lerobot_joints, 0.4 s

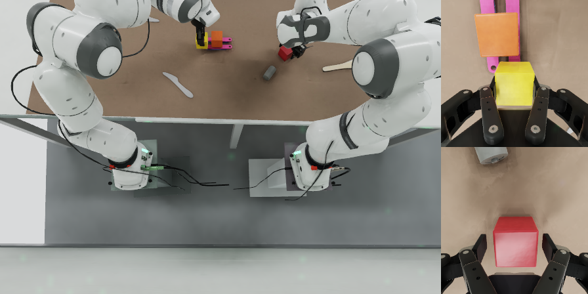R joints -3 0 17 -142 0 143 -113, 457 -293 33, -1 -1 -100, 79 61 -1, 76. L joints -22 13 -15 -118 3 131 56, 491 90 66, -2 -2 -100, -100 2 2, 51. Camera -216 12 1028, 22 -1 -97, 1 -100 1
{"right_j1.pos": -3.5, "right_j2.pos": 0.1, "right_j3.pos": 17.0, "right_j4.pos": -142.3, "right_j5.pos": -0.1, "right_j6.pos": 143.4, "right_j7.pos": -113.1, "right_grip.pos": 87, "left_j1.pos": -22.4, "left_j2.pos": 12.7, "left_j3.pos": -14.5, "left_j4.pos": -117.9, "left_j5.pos": 2.7, "left_j6.pos": 131.4, "left_j7.pos": 56.3, "left_grip.pos": 58}

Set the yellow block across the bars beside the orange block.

{"right_j1.pos": -3.5, "right_j2.pos": 0.1, "right_j3.pos": 17.0, "right_j4.pos": -142.3, "right_j5.pos": -0.1, "right_j6.pos": 143.4, "right_j7.pos": -113.1, "right_grip.pos": 86, "left_j1.pos": -24.1, "left_j2.pos": 16.8, "left_j3.pos": -13.9, "left_j4.pos": -114.1, "left_j5.pos": 5.8, "left_j6.pos": 131.8, "left_j7.pos": 51.9, "left_grip.pos": 12}
